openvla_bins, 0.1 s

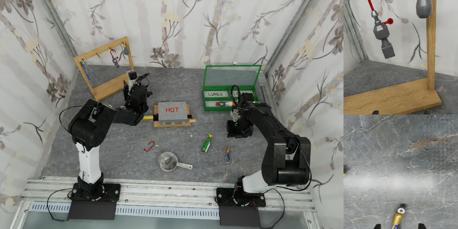R 284 99 916, -8 48 87, 100 7 6, 32. L -210 -159 966, -43 -72 54, 90 -27 35, 39. Camera 903, 1 -53 -85

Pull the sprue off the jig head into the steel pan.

127 131 127 127 132 133 96 124 121 131 132 125 123 105
